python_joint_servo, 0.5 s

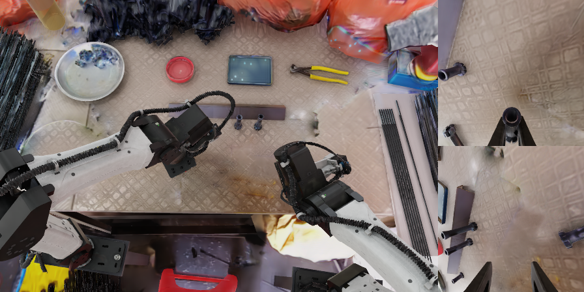R joints 39 72 38 -27 16 96, 257 -156 74, 54 9 -84, -73 -46 -51, 41. L joints -42 94 60 -46 -10 13, 257 114 56, 25 1 -97, -78 -59 -21, 13. Camera 8 -14 853, 34 4 -94, 14 -99 1
right.servo_j([0.674, 1.262, 0.671, -0.463, 0.271, 1.670])
right.gripper.move(0.041)
left.servo_j([-0.729, 1.643, 1.046, -0.797, -0.180, 0.220])
left.gripper.move(0.013)

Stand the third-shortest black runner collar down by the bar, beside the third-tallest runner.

right.servo_j([0.422, 1.198, 0.720, -0.712, -0.013, 1.844])
right.gripper.move(0.042)
left.servo_j([-0.793, 1.660, 0.938, -0.217, -0.293, -0.030])
left.gripper.move(0.000)
